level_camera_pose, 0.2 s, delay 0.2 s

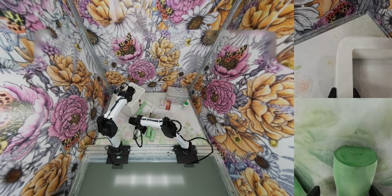R -51 874 294, 5 100 -2, -87 5 48, 62. L -254 640 514, -59 68 44, 50 -11 86, 17. Camera 901, 1 76 65, 100 -1 0
R487718324505600498413505548062 L436660379441568544550489586017

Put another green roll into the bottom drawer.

R485724325500600499412501548063 L436660379441568544550489586003
